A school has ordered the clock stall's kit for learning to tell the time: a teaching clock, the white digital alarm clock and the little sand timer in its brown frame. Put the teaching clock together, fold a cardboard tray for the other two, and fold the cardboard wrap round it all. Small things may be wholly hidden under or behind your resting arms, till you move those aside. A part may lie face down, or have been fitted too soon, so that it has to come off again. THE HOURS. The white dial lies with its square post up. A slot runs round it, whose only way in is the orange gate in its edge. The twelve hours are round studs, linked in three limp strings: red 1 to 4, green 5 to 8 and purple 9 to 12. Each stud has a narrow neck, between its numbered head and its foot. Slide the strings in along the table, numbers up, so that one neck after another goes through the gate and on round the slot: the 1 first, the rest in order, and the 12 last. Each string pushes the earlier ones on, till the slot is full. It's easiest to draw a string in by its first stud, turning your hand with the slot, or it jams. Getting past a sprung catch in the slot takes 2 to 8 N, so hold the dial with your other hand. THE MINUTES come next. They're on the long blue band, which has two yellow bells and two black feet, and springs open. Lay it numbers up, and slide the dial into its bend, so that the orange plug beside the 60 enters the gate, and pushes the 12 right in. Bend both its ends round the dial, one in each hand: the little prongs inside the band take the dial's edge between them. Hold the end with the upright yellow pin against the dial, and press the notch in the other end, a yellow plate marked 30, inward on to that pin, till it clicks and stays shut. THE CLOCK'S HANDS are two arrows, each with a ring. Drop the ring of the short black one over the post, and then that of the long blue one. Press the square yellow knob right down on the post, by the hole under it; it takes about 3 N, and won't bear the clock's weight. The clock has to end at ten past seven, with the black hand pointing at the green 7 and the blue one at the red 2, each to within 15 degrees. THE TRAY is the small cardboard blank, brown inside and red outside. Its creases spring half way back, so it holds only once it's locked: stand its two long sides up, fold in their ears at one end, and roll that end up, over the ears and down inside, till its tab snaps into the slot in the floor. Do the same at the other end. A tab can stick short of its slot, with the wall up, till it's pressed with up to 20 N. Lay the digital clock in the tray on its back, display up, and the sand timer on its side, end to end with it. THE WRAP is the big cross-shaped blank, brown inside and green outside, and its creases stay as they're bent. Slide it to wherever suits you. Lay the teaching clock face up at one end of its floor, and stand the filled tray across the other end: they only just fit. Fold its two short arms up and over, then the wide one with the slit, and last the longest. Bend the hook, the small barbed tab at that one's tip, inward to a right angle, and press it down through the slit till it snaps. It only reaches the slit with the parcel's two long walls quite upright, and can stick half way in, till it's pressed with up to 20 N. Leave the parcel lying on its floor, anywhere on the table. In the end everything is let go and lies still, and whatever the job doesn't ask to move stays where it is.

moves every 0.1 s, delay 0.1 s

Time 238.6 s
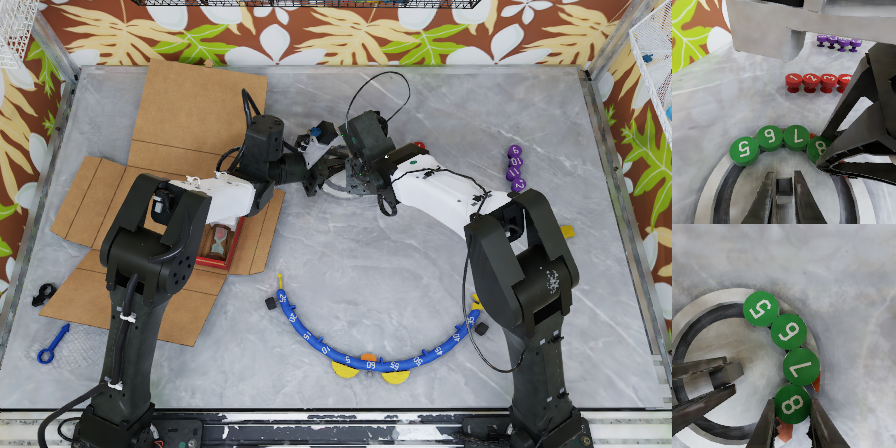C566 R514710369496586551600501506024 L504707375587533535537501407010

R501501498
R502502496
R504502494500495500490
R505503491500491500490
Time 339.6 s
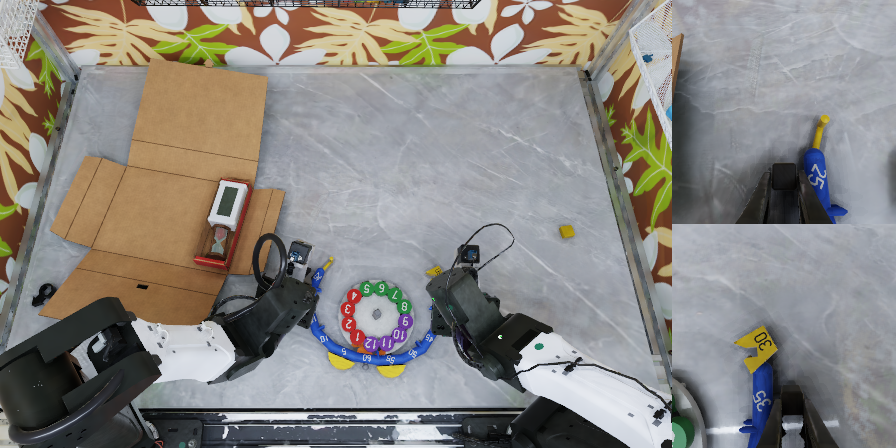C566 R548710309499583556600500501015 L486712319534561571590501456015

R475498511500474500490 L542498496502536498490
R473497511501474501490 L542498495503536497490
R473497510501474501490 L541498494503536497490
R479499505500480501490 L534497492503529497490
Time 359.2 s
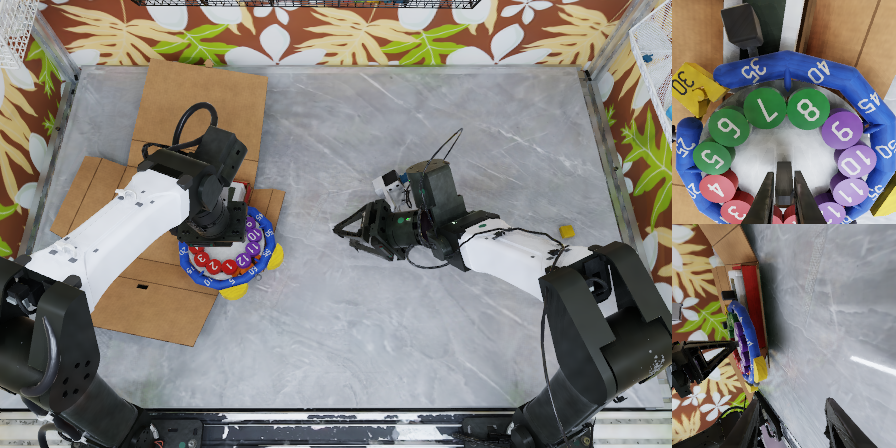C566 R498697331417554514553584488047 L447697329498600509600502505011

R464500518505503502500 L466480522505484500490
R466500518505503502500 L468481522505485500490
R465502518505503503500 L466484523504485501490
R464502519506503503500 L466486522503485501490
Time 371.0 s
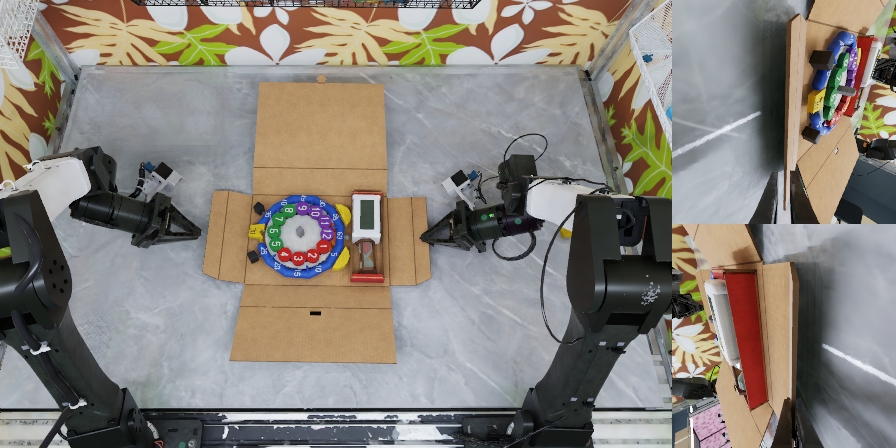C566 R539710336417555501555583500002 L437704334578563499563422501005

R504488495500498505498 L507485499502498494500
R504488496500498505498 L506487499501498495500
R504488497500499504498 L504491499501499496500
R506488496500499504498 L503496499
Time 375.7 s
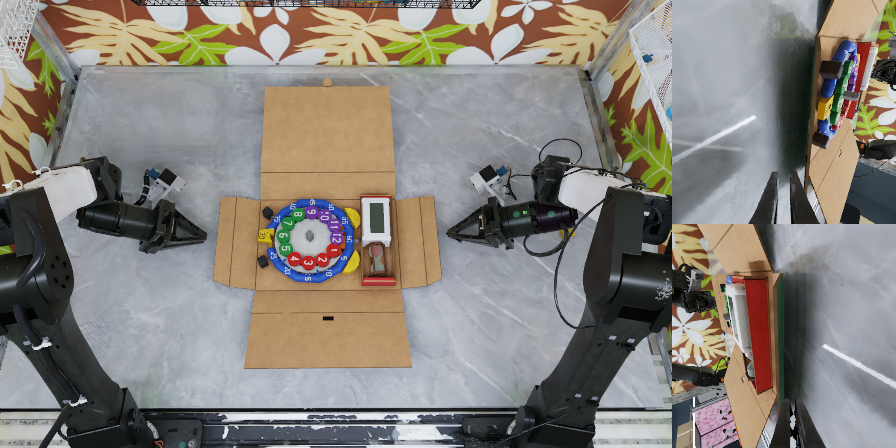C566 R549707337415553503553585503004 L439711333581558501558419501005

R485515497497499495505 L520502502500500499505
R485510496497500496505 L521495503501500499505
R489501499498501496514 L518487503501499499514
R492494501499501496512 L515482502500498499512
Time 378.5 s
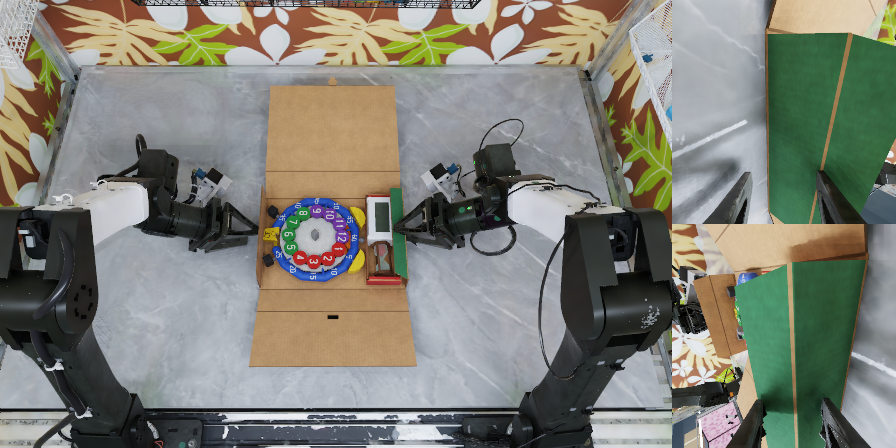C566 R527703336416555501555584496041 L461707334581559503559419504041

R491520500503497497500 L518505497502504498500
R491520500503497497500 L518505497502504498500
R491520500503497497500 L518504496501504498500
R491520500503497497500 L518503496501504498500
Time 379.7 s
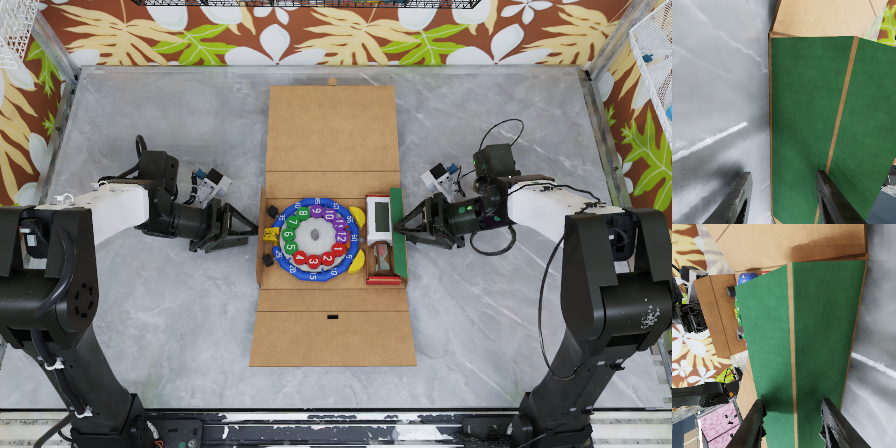C566 R527703336416555502554584497041 L460708335581559504559419504041

R491520500503497497500 L519501495501504498500
R500500500500500500500 L500500500500500500500
hold
hold
L502500499
L503500499
L502500499
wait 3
R499500500502498498500 L497498498500503499500
R499500501503497497500 L493496497500506498500
R499500501503497497500 L492488498501505498500
R499500503503498497500 L493480498501504498500
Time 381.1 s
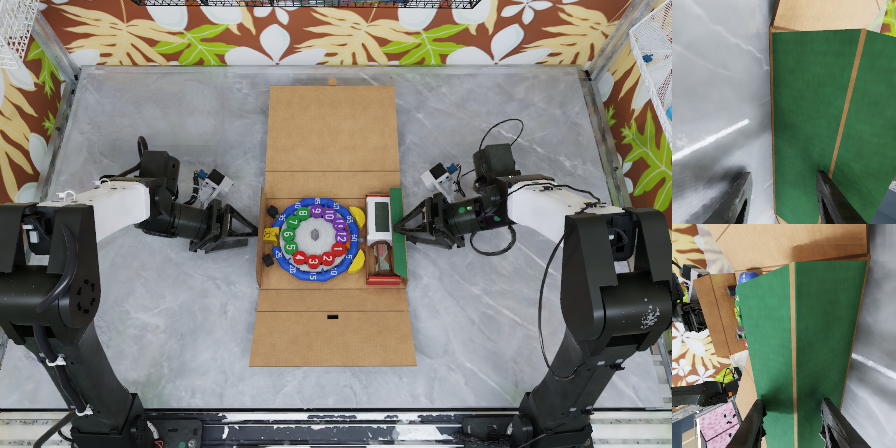C566 R527703336417555501555583499041 L460708334581558500558419501041

R500500502503499498500 L496477498
R500500503502499498500 L499475501
R500500502502499498500 L502478502
R500500502502499498500 L503479504503499499500
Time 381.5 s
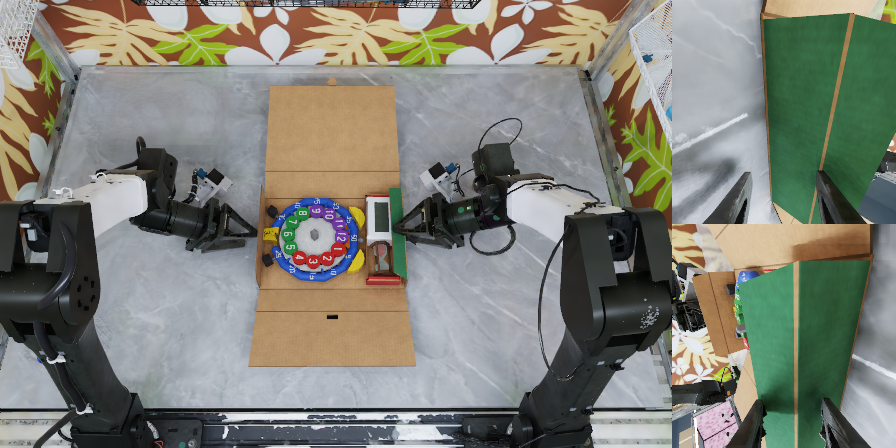C566 R527703336417556501556583499041 L460706333581558498558419502041

R500500502 L506482504504499499500
R500500502 L509484505503499499500
L513486504503499499500
L515487505503498499500
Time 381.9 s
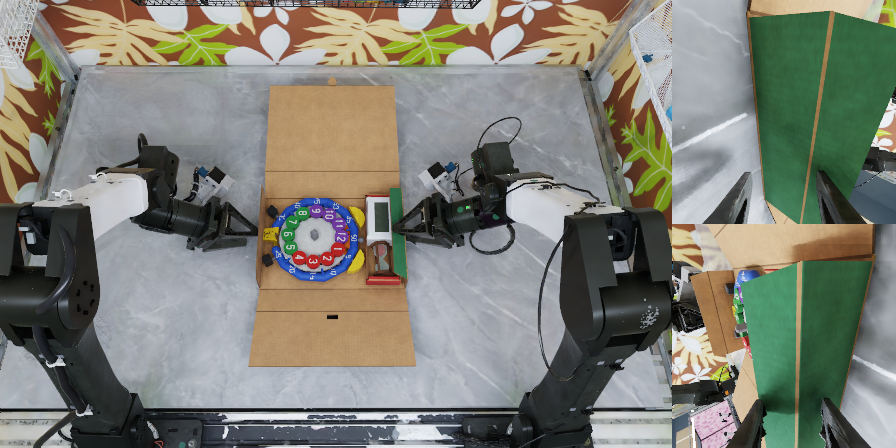C566 R527703336417556501556583500041 L461705333581558497558419503041

L518489505504499499500
L521490504505500498500
R499502501 L522493504505501498500
R499503501 L522495503505502498500
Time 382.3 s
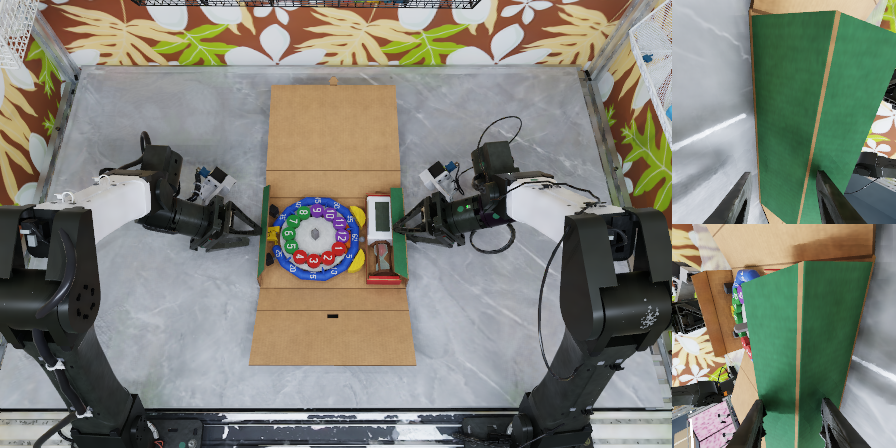C566 R527703336418557501557582500041 L462705333581559499559419505041

R498505501 L521497503505502498500
R497508500 L519500502505502498500
R497510500 L514504500504502498500
R497512500 L510506500
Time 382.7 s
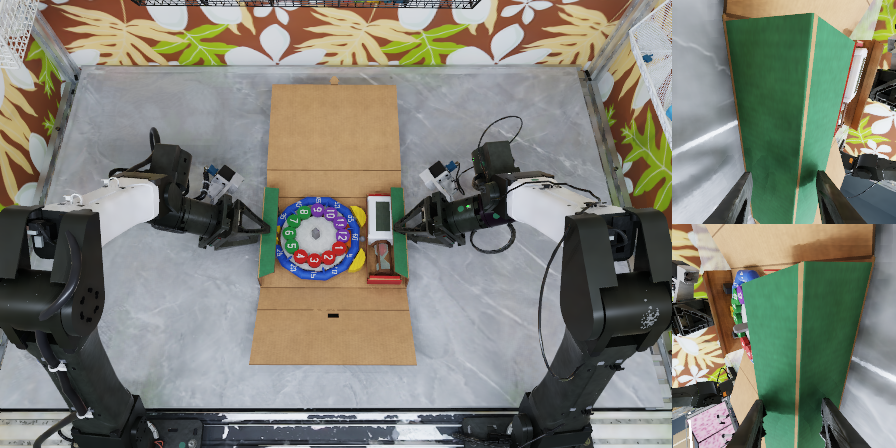C566 R527703336418557501557582501041 L467705334582558500558418501041

R498514500 L504508500
R498516499 L503509500
R498516499 L503509500
R498516500 L503509500
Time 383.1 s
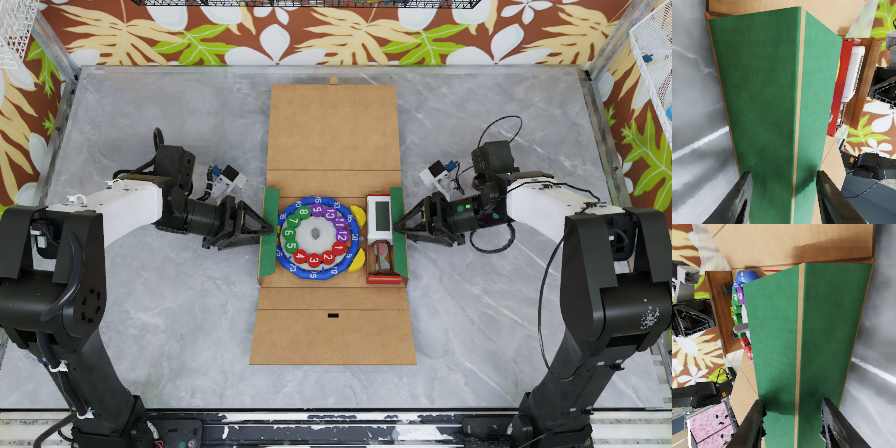C566 R527703336418557502557582501042 L467705334582557500557418500042

R498516499 L503509500
R498516499 L503509500
R498516499 L503509500
R498516499 L503509500
R498516499 L503509500
R498516499 L503509500
R498516499 L503509500
R498516499 L503509500
R498516499 L503509500
R498516499 L503509500
R498516499 L503509500
R498516499 L503509500
R498516499 L503509500
R498508500 L503504499
R499501501 L503500499
R503498501 L498497501
R507495501 L494493503
R512488501 L491485503
R516482500 L488477504
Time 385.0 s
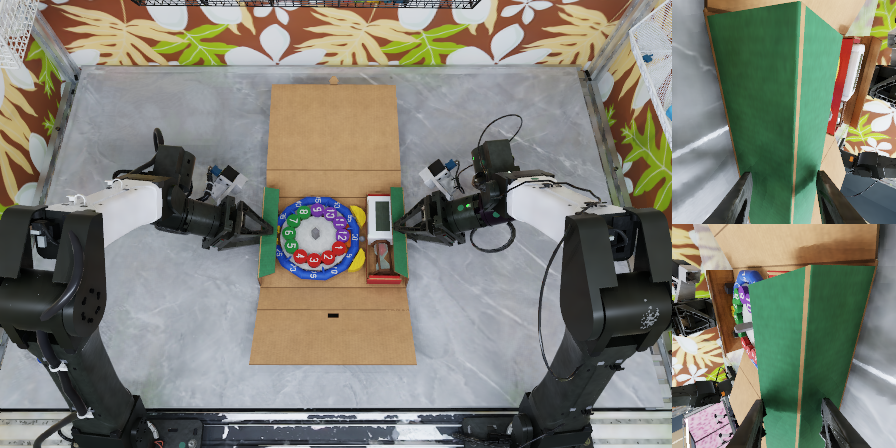C566 R527701337418557501557582503042 L467704333582557498557418500042

R518476498 L485469503
R519471497 L483462502
R525477487502503497500 L473468498503499506500
R532485478505504494500 L463476493504499511500
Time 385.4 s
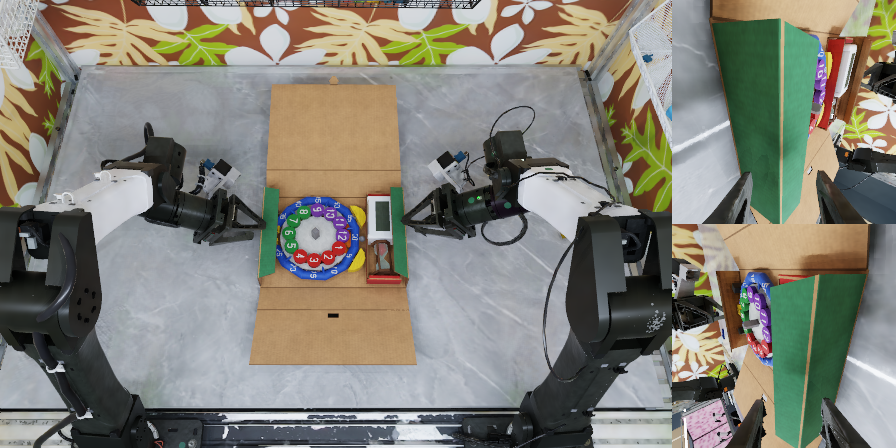C566 R532696337419558502558581504042 L463698334582558498558418501042

R538494470506504490500 L454488489504499516500
R530501476503503491500 L463494490503500514500
R530505477504503490500 L462498489504500516500
R533508474505503489500 L460499488504500517500
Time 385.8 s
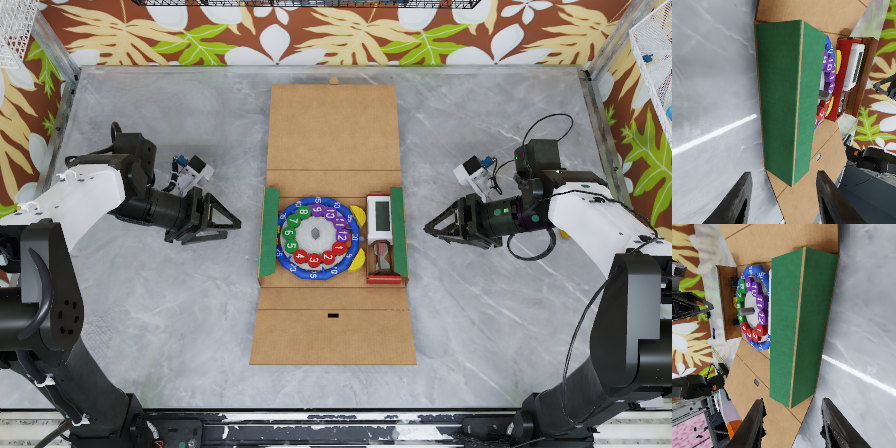C566 R540693330424564509565576509042 L452697332575566500566425501042

R540507469507504488500 L452499486505500520500
R531504479506503490500 L461498488504499516500
R530504479506502490500 L461501486503500517500
R532506475506502489500 L458502485503500518500
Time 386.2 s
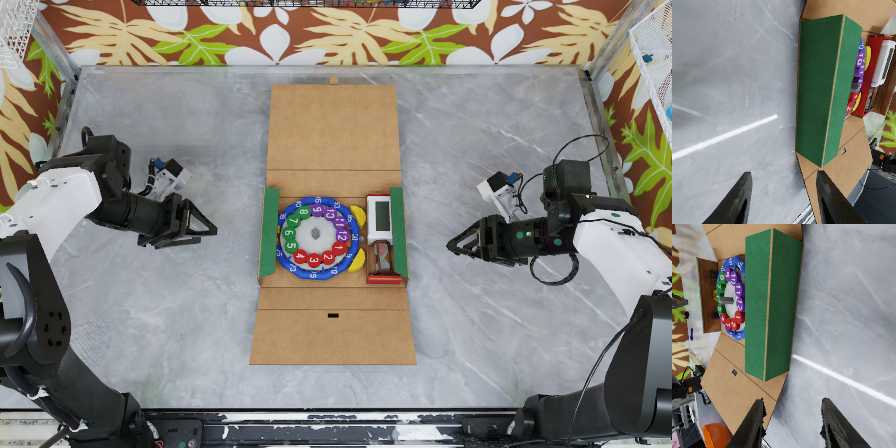C566 R550693324432571517573567513042 L441697329565576504576435499042

R537507469507503488500 L450502484503499520500
R529505476505503490500 L460500487503499516500
R530506480505502490500 L460500487503500517500
R534509481504502490500 L458501485502501518500
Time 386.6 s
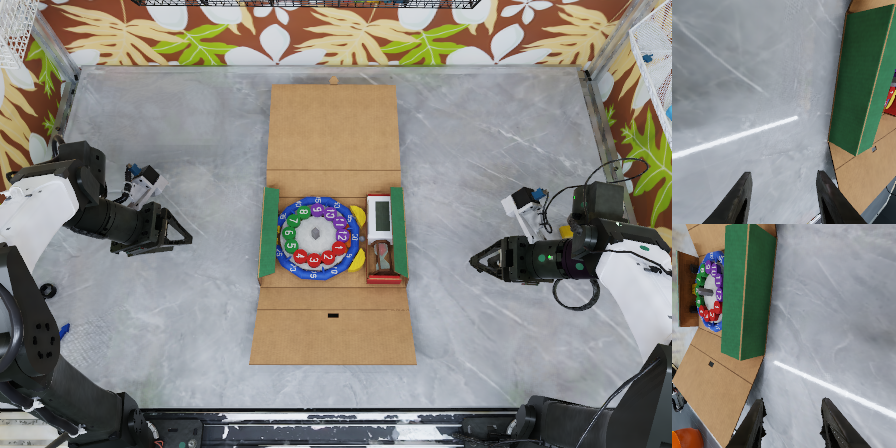C566 R559693317440576526580557517042 L430699326553585506585447499042

R542511479506503488500 L450501483503500520500
R531508482504502491500 L459499487502499517500
R529510491504501490500 L460499486502500518500
R531512501505501490500 L458500486503500519500
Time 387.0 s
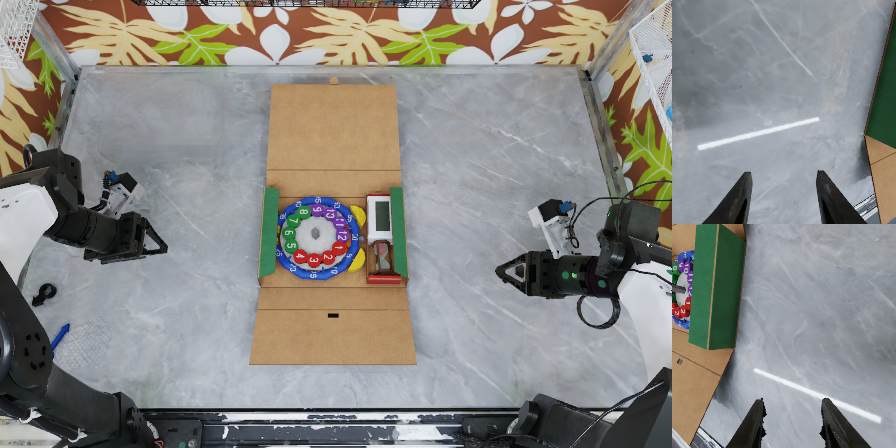C566 R571694314451580535587545519042 L418700322539592508592461499042

R539514506507502489500 L450501484503499521500
R532513505505502491500 L458499489503499517500
R530515510505502491500 L457499491504499518500
R531515515506502490500 L455500491505500519500
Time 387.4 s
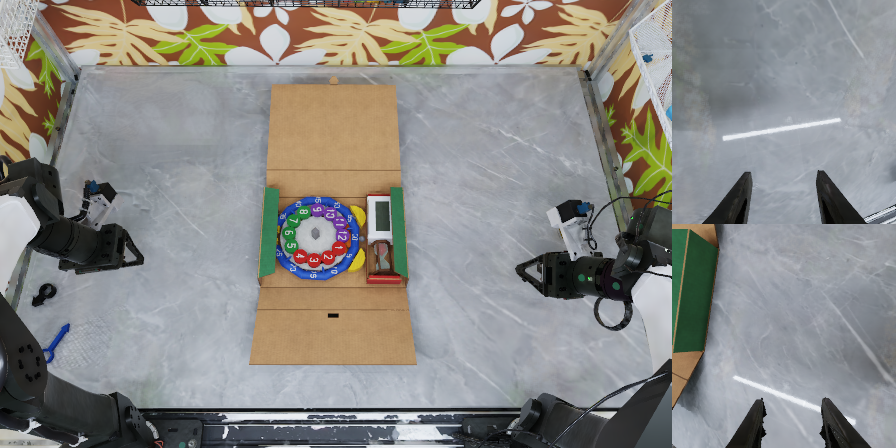C566 R580696317459582541591536521042 L408702319528596508596472499042

R537516521507504488500 L448500488505499522500
R531513516506504491500 L457497492505499518500
R533511518507504490500 L456496493505500519500
R536511520508504489500 L453497492505500520500
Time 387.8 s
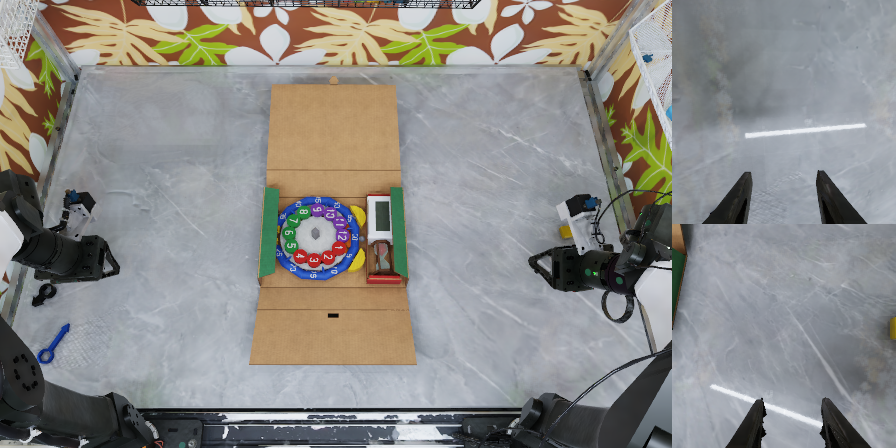C566 R589699323469582548595523521042 L396704315512599511599488500042

R541513524509504488500 L446498489505499522500
R533510519507504490500 L456496492504499519500
R533508519508504490500 L462495496504499517500
R532505519508504490500 L467494498504499516500
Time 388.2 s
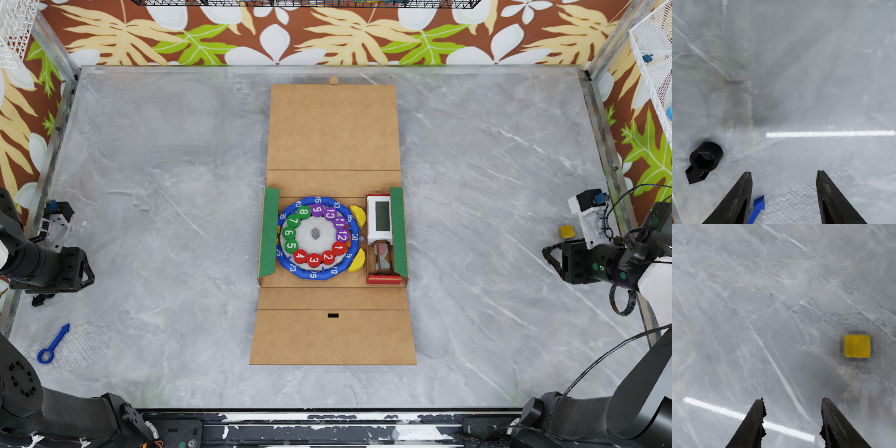C566 R596702329477581553597514521042 L386705312501599513600499500042

R533507518508504491500 L468494496504499514500
R530507516507504492500 L470493496504498513500
R527505514506504493500 L473492497504498512500
R523503512505503494500 L477492498504499511500
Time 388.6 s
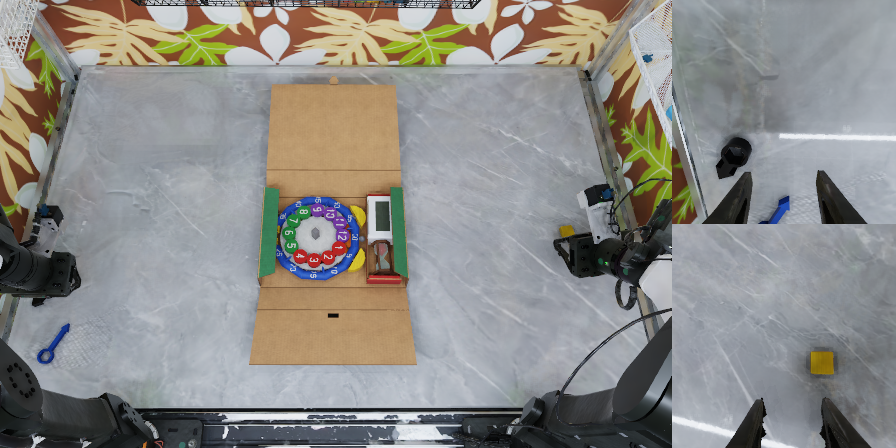C566 R603704333484579559598505520042 L380706311493599514600507500042

R519502509504503495500 L480492498503499510500
R516501505503503497500 L481492498503498510500
R513501503502503498500 L480492498503498510500
R511502501501503499500 L480492497503498510500
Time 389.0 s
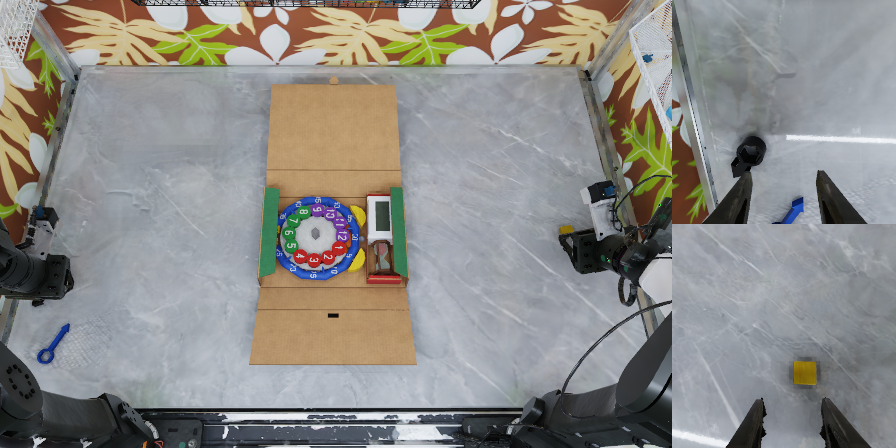C566 R605704335487578561598500520042 L378706310489598515599511499042

R509502501501503500500 L479491497503497510500
R509503500500503500500 L480491498503497509500
R507502500 L483491499503498508500
R505501500 L486491499503498507500
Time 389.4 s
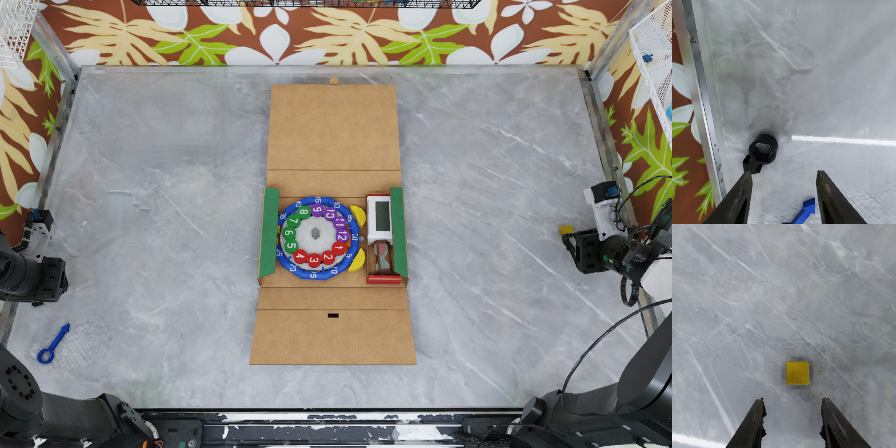C566 R607705335488578561598500519042 L375706310486598515599514500042

R502499501 L488491499503498507500
L489491499503497506500
L489491499503497506500
L488491499503497506500
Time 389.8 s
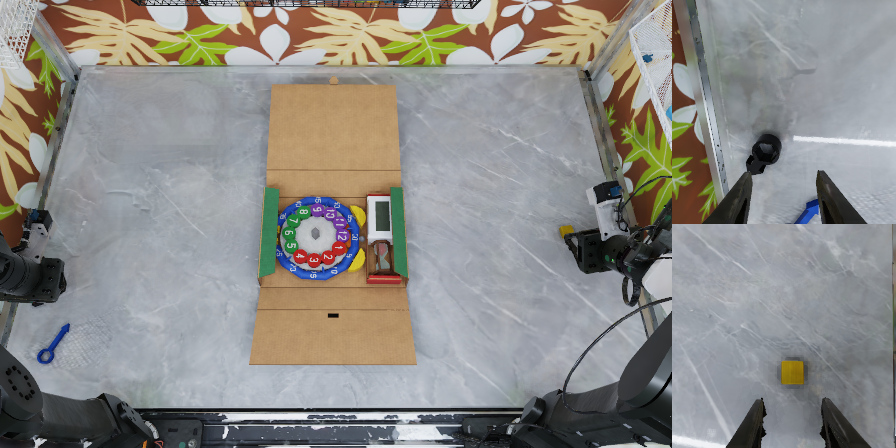C566 R607704335489578562598499518042 L374706309485598516599515500042

L490492500502498505500
L493495500501498503500
L497499500
hold
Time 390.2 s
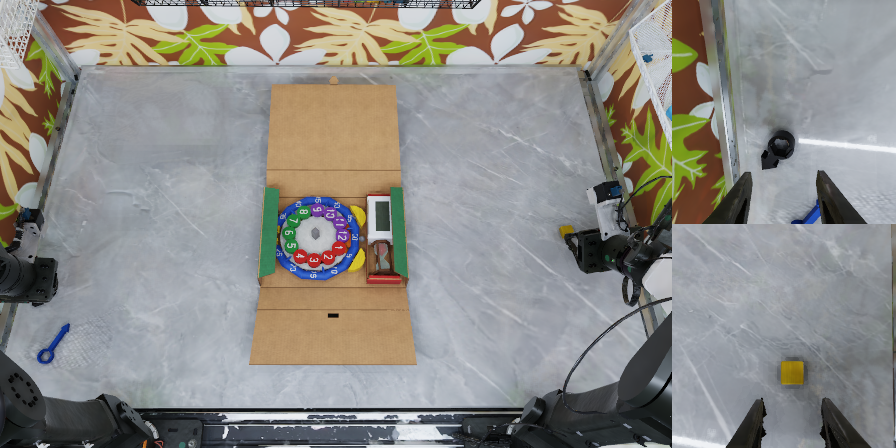C566 R608704335489578562598500518042 L372704309480597517598520502042

hold
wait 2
L499507501500502497500
L498514501500503493500
L497520502500505490500
